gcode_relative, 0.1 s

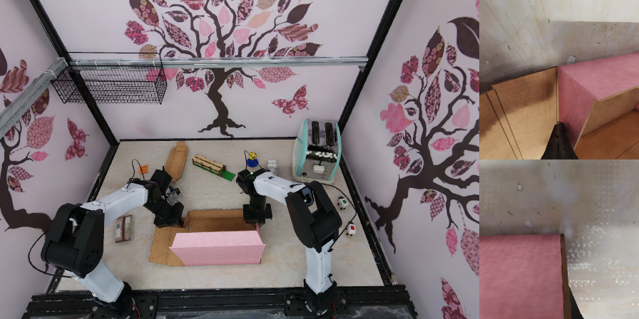R 256 -133 30, -19 -1 -98, 0 -100 1, 9. L 260 149 49, -7 -42 -91, 1 -91 42, 0. Camera -143 -54 879, 65 -2 -76, -3 -100 0

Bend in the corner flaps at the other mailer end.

T1 G91 G1 X0.0 Y0.0 Z0.0 A0.0 B0.0 C0.0 S0.0
T2 G91 G1 X-0.6 Y0.0 Z-0.3
